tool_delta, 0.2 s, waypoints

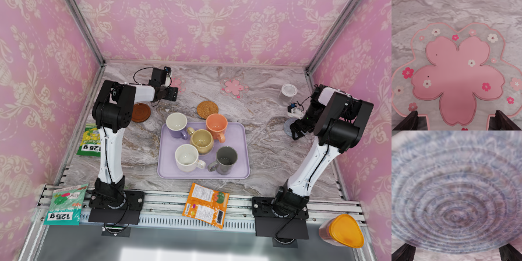R 480 828 452, 7 99 -14, 90 0 44, 85. L -141 828 697, 17 74 65, 96 2 -27, 79. Camera 841, 0 87 49, 100 0 0

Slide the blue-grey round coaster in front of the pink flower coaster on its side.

R538500490497505477501 L506501482499499501501
